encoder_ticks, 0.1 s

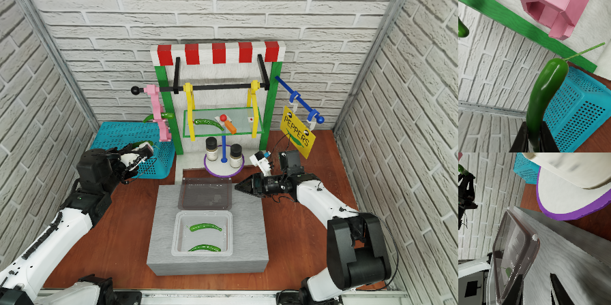R joints 10 88 54 -20 -60 19, 313 -99 181, 13 91 -40, 31 -42 -85, 27. L joints -9 65 46 4 -3 60, 390 250 287, 96 -10 -26, -28 -46 -84, 10. Camera -115 -57 903, 62 0 -78, 0 -100 1
2166,3050,2667,1823,1363,2260,27,1946,2786,2574,2089,2013,2732,10

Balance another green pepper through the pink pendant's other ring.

2166,3050,2667,1823,1363,2260,27,1942,2809,2549,2233,1991,2745,6
